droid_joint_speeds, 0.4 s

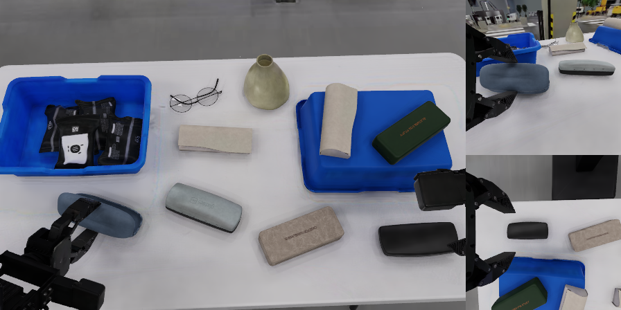R joints -46 -83 65 -125 4 39 63, 363 -371 143, 9 1 -100, 100 3 9, 83. L joints -24 76 -73 -118 -23 26 1, 415 274 57, 72 -28 -64, -60 22 -77, 64. Camera 136 7 852, 46 -1 -89, -3 -100 0

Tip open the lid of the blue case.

[0.00, 0.00, 0.00, 0.00, 0.00, 0.00, 0.00, 0.20, 0.17, -0.04, -0.03, 0.15, -0.05, -0.04, 0.57, 0.28]
